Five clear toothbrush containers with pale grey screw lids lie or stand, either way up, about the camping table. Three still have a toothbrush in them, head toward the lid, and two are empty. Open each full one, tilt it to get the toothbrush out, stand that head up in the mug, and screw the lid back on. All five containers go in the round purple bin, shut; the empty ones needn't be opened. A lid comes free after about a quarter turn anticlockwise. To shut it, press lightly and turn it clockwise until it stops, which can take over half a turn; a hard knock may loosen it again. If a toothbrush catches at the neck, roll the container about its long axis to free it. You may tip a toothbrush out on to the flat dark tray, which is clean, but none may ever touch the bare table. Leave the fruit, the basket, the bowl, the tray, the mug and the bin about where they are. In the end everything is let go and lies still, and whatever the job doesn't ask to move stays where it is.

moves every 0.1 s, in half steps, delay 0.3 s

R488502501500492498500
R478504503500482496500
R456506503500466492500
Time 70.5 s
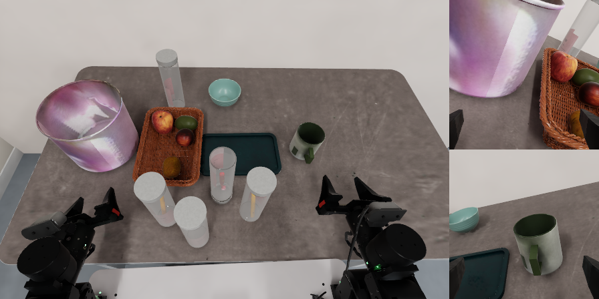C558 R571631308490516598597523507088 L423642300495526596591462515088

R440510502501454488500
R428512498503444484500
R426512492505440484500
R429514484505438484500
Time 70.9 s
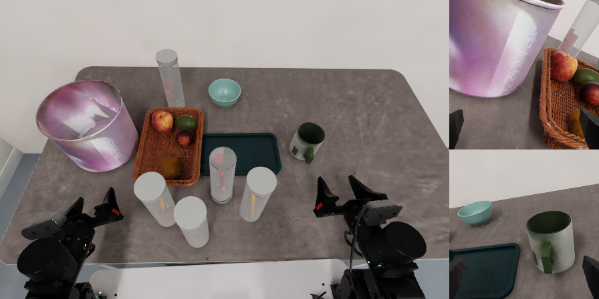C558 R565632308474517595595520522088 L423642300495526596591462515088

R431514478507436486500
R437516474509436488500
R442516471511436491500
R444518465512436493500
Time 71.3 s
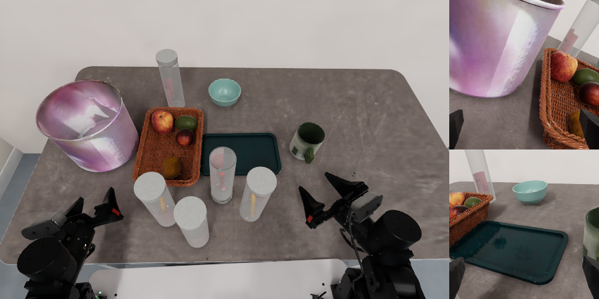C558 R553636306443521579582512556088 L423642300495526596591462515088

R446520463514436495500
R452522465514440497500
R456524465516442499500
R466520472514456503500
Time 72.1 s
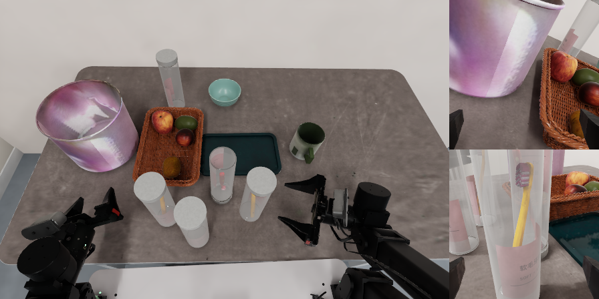C558 R537644296406518528528500596088 L423642300495526596591462515088

R498504494
R498504494
R498504494
R498502496
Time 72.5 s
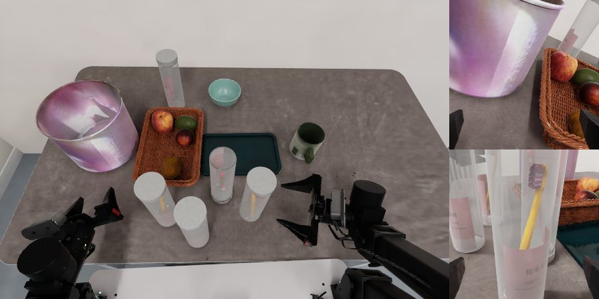C558 R536644296405518526526498597088 L423642300495526596591462515088

hold
hold
hold
hold
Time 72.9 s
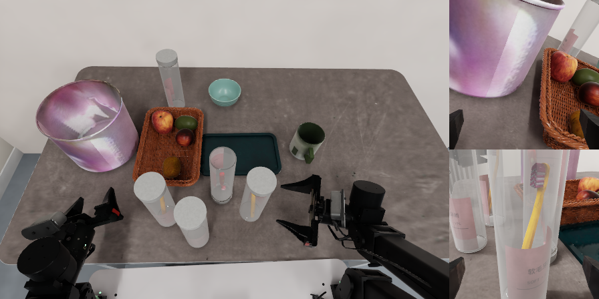C558 R536645295405517525525499597088 L423643300495526596591462515088

hold
R484500503
R467500508
R453496521
R444492529504504500500
R448492527504506500500
R454492525504506500500
R467494520504506500500
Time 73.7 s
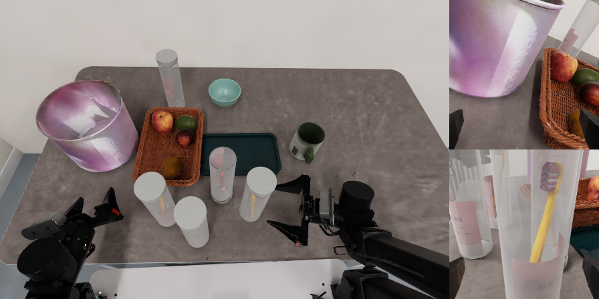C558 R527646296404518521522501598088 L423643300495526596591462515088

R473494516504506500500
R485496511502504500460
R495496510500504500460
R502498508502504500460
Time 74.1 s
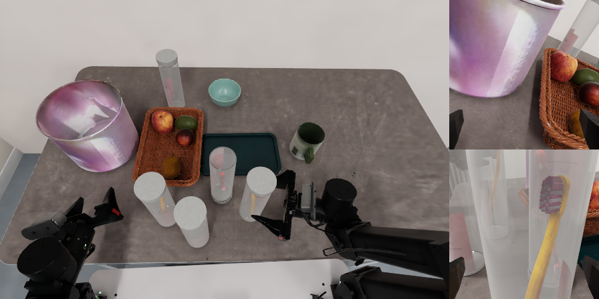C558 R520645299404518523523500597088 L423643300495526596591462515088

R502500504502504500460
R502484504502502500460 L510482501498506504500
R502472506502502500460 L520462501498510506500
R499442514506500498490 L536424500495518512500
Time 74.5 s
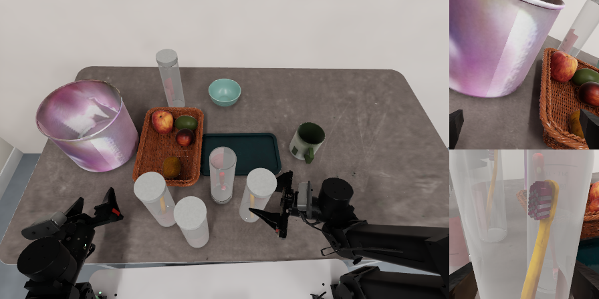C558 R519645299404518523524500597062 L423643300495526596591462515088

R501422520508500494490 L546400501493524518500
R510412539519496487490 L558386501493532522500
R517420551525494479490 L566388502491536523500
R514430561532490472490 L578396507488538525500
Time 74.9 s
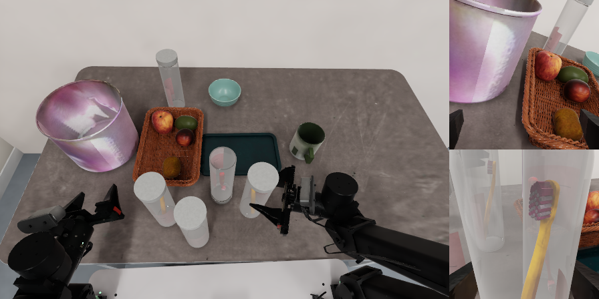C558 R519634302404517524524496597062 L430630300504528596594467505088

R508434565534488466490 L586402511486540527500
R484440567537482458490 L591410513486540529500
R462444570539480450490 L595414516488540529500
R440456563541474444490 L599420514490540529500
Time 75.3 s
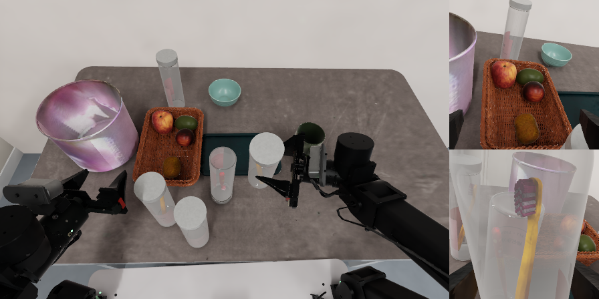C558 R521618314407527524517476595062 L445608301524535590596481482088

R433466554540472440490 L603422514492540530500
R434476540535472444490 L602430510492538530500
R440480533533474448490 L598436508492534528500
R459490522524482459490 L574458504495526524500
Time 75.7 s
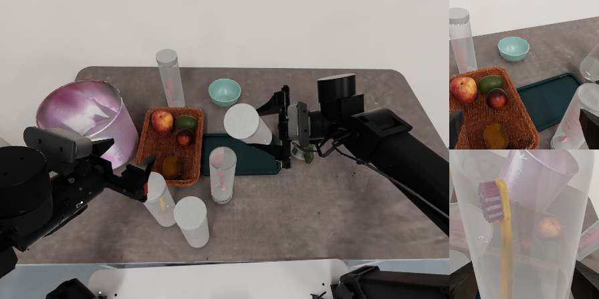C558 R510606328416551520491451587062 L464589304541545579590495456088

R473498514518486471490 L554474503497518518500
R492502508509492484490 L526490502497510512500
R498502504504496494490 L510498503498504506500
L500504502
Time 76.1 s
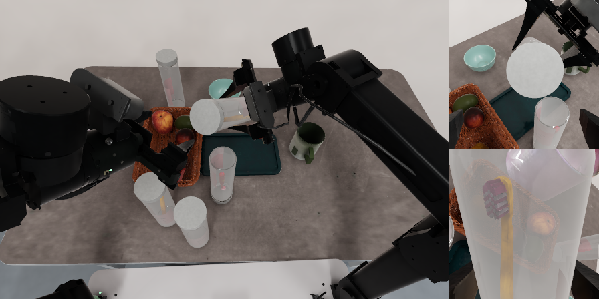C558 R501603333429568520466443575062 L480579305548554569580506440088

hold
L502502502
L502502502
hold
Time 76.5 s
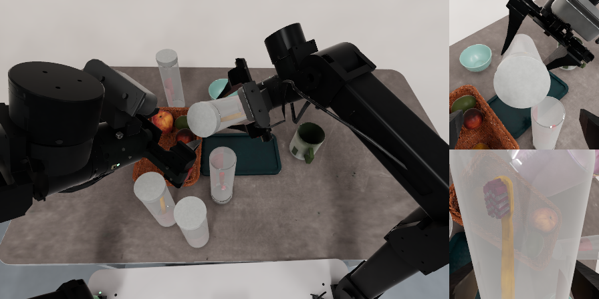C558 R500603333431569520463443573062 L481578305548555568579507439088

L509512513
L519522525
L530534540502498500500
L539542548
L535536546
L529530544
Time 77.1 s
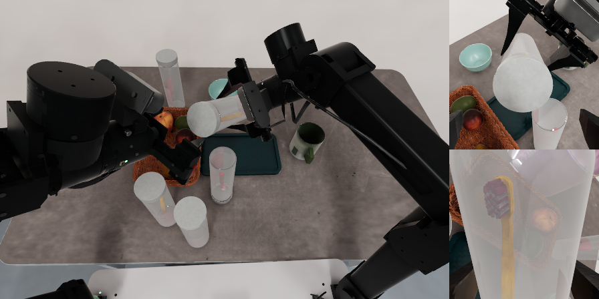C558 R500603333431569520463442573062 L484582308547556568579507439088

L524518533
L520518527
L513510515502502498460
L506504506502502498460
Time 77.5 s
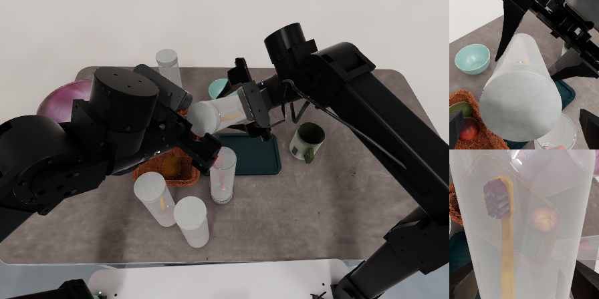C558 R500603333431569520463442573062 L489589316546556569580508440088

L504500502500500498460
L506500500500500498460
L504500500496496494460
L504500500493492488460
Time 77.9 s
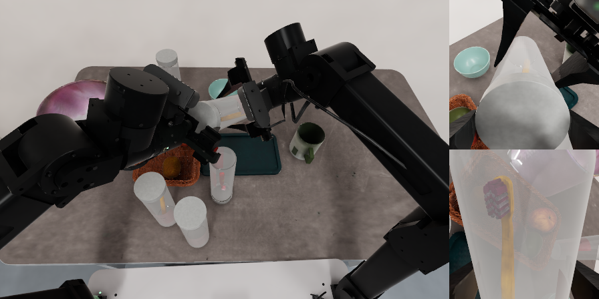C558 R500603333431569520463442573062 L490590318546555569580508440066

L504500500478476467490
L504500500465462450490
L504500500450444429490
L504500500441434414490
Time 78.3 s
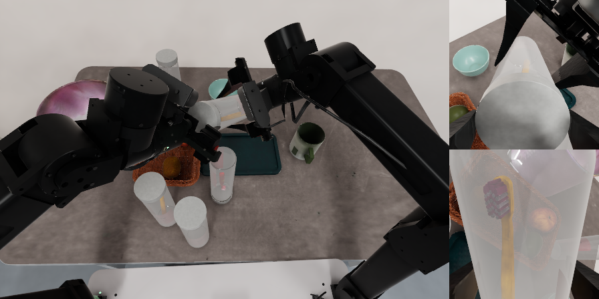C558 R500603333431569520463442573062 L490590318546555569583499445066

L502500500435428408490
L502500500433426406490
L502502500435426408490
L500502500437428412490
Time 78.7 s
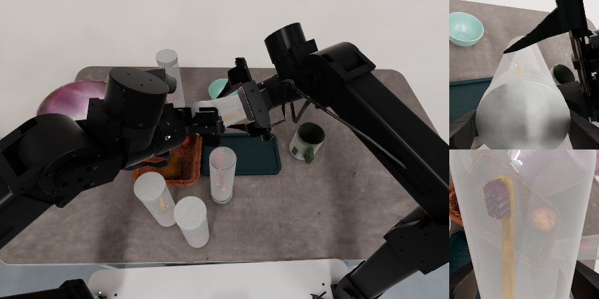C558 R500603333431569520463442573062 L491590318547556568583447487066

L500502500448442427490
L500502500459454442490
L496500496472470462490
L492498492483480479490
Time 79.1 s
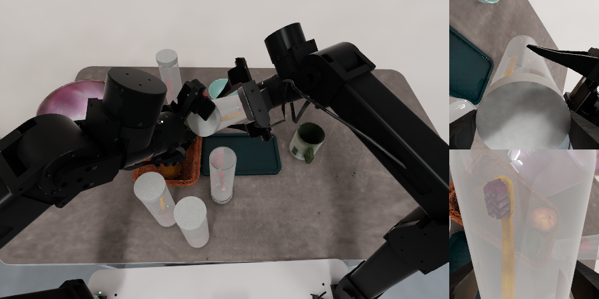C558 R500603333431569520463442573062 L492590317548556567539418541066

L485490481490490491490
L480482471496496498490
L470472458
L465466452
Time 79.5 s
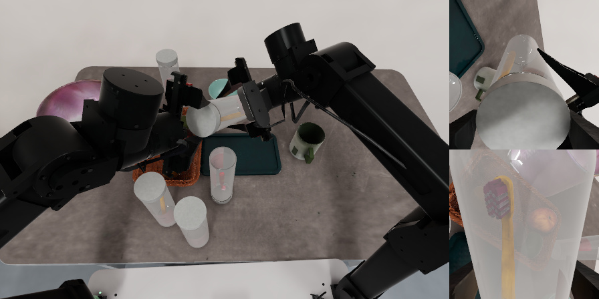C558 R500603333431569520463442573062 L491588316548556567518418555066

L464470458
L468478466
L481492481
L490500493
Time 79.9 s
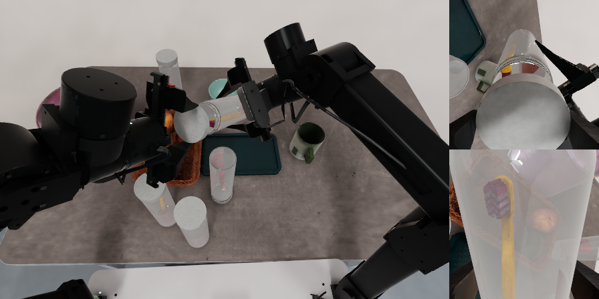C558 R500603333430569520463442573062 L486581308550555567517418555066

L496504500
L496502502
L496502502
L496502502
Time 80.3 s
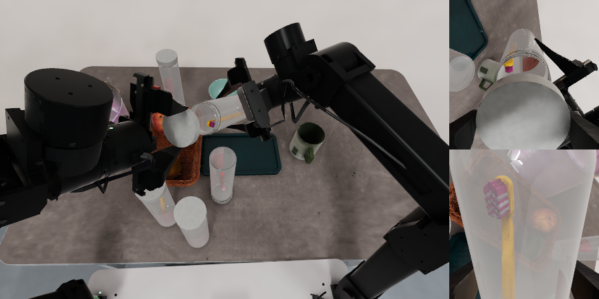C558 R500603333430569520463442573062 L484580305549556567517418555066

L496502500
hold
hold
hold
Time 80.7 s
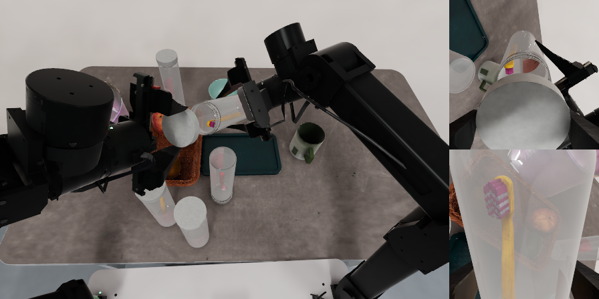C558 R500603333431569520463442573062 L484580306548556567517418555066

hold
R505516510500504492490
R511530521499506486490
R522560537498512474490
R531582550498516466490
R543598561498520458490
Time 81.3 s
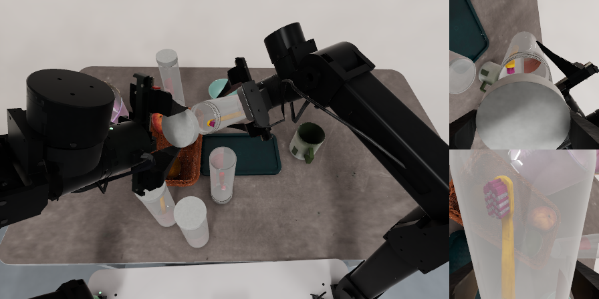C558 R501604335433571521463443573062 L484580305548556567517419555066

R546604565499520454490
R552608563499520452490
R557608559499518450490
R561606556499518450490
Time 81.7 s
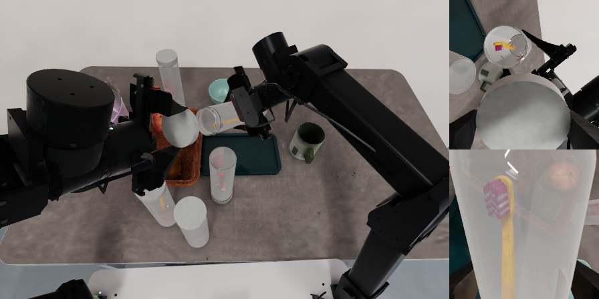C558 R507621346454585527459453578062 L484580305548556567517419555066

R563606554499518450490
R565604550499518450490
R567602548499518452490
R560586540500514458490
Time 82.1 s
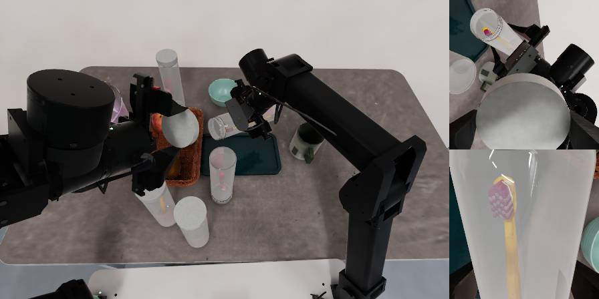C558 R517640356485594530456467584062 L484580305548556567517419555066

R552572531500512464490
R531538516506508468490
R514512505512504471490
R502498498514502471490
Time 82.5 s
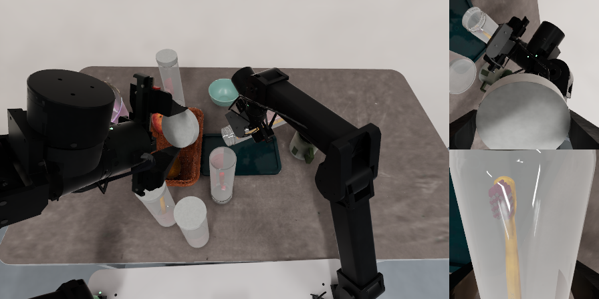C558 R527657364512595530457478587062 L484580305548556567517419555066

R498498496512500471490
R504500496510502475490
R508502496507502476490
R508502496505502480490
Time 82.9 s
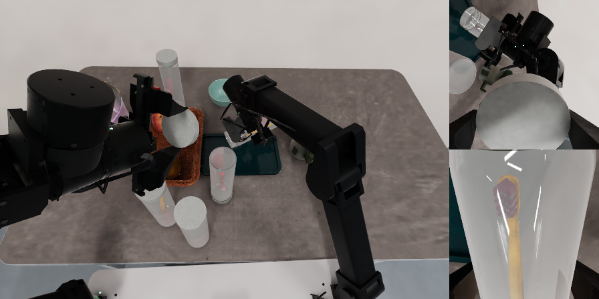C558 R527657365527589537454478586062 L484580305548556567517419555066

R508504496505500484490
R508504494503500488490
R510502499500500492490
R514496503
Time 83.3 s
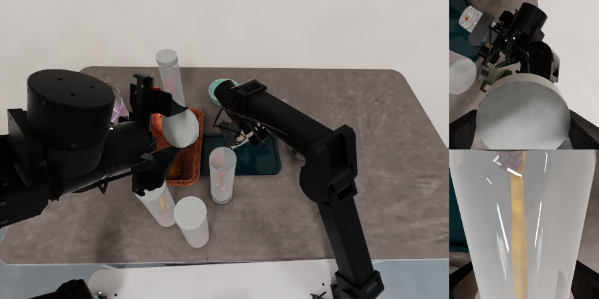C558 R527657365536584541452479585062 L484580305548556567517419555066

R518498503
R530498506502498494490
R534496508502494492490
R541492512504494492490
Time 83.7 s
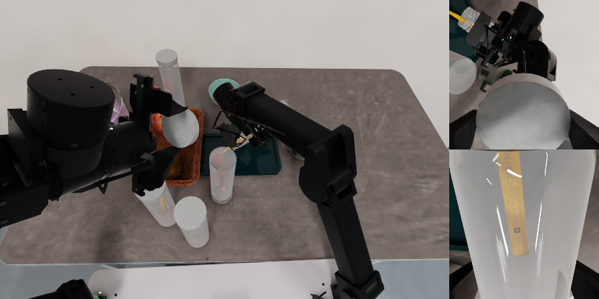C558 R529658365537583541452479585062 L484580305548556567517419555066

R547492515504494492490
R553492517503492490490
R553492517503492490490
R551492517503492490490
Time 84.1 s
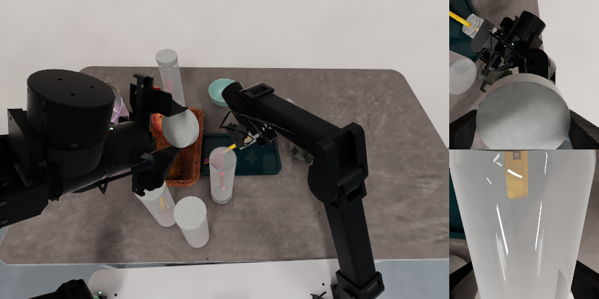C558 R535658367537582543449479584062 L483580305548556567517419555066

R547492515504492492490
R534486508511490483490
R518478501517486475490
R506474498520482471490
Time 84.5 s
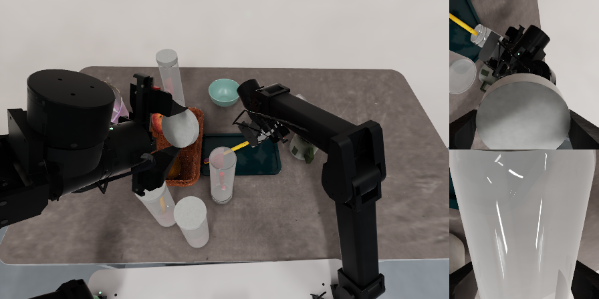C558 R545657370538580546445479581062 L483580305548556567517419555066

R504472500522482471490
R508472502522484471490
R510472503520486473490
R506474502517488475490
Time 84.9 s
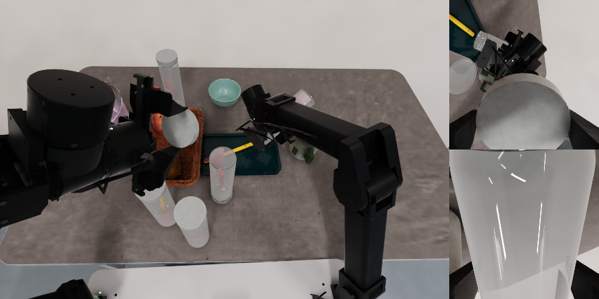C558 R547654369543569558435479573062 L483580305548556567517419555066

R506476502515490479490
R504480500513492483490
R504482500511496485490
R504486500507498490490
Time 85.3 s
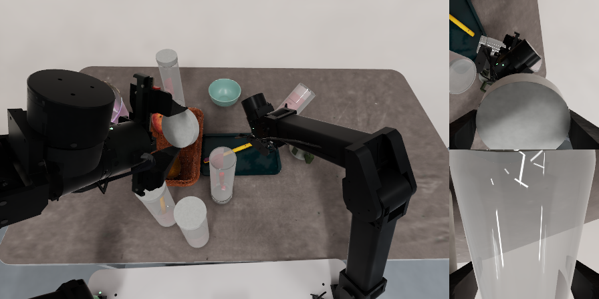C558 R548650369546556569426481565062 L483580305548556567517419555066

R504492498502500494490
R504494498
R504496498
R504498498
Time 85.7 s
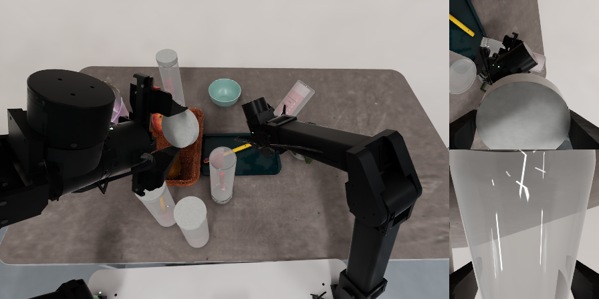C558 R548649370546551572424482562062 L483580305548556567517419555066

R504498498
R504498498
hold
hold
hold
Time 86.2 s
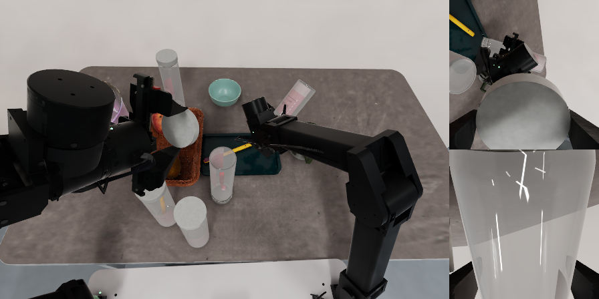C558 R548648370547551572424482562062 L484580305548556567517419555066

hold
R502480500
R504462500
R502434496500498506490
R498422492497496512490
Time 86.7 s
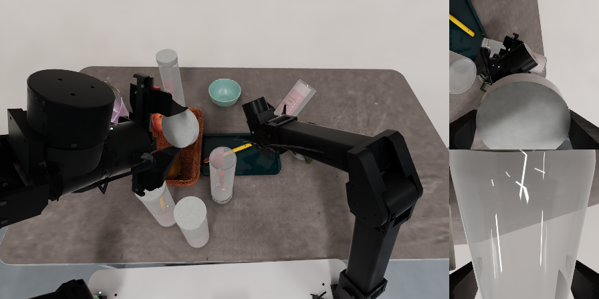C558 R549648369548551572424483562062 L484580305548556567517419555066

R477430479488490529490
R456444465481488545490
R439460454475486557490
R429468450472486560490
